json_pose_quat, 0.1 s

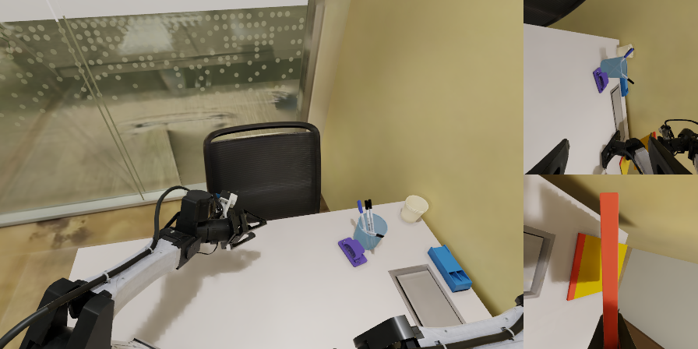R -83 -485 198, -58 -45 -68, -55 -40 73, 7. L 303 64 190, 30 -88 -37, -6 -40 91, 69. Camera -109 52 817, 70 -1 -71, -1 -100 0
{"right": {"position": [-0.083, -0.485, 0.198], "rotation": [0.361, 0.820, -0.410, -0.174], "gripper": 0.007}, "left": {"position": [0.303, 0.064, 0.190], "rotation": [0.543, 0.826, 0.055, 0.144], "gripper": 0.069}}

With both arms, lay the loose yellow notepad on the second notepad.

{"right": {"position": [-0.111, -0.488, 0.181], "rotation": [0.366, 0.795, -0.435, -0.215], "gripper": 0.000}, "left": {"position": [0.303, 0.064, 0.189], "gripper": 0.070}}
